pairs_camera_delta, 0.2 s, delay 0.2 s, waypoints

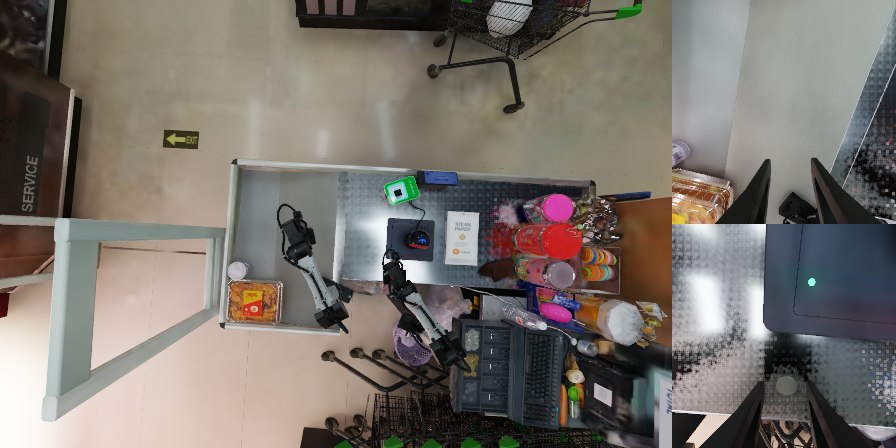R 263 224 1281, -1 -17 98, 100 -4 0, 42. L -141 43 1166, -5 -21 98, 98 -20 1, 40. Camera 1308, 0 -4 -100

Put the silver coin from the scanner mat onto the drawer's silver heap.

R: position x=+3 y=+7 z=+10 rotation rx=-0.6 ry=+0.2 rz=-0.2 grip=-5 | L: position x=+0 y=-1 z=+0 rotation rx=+0.2 ry=-0.3 rz=-0.4 grip=-1
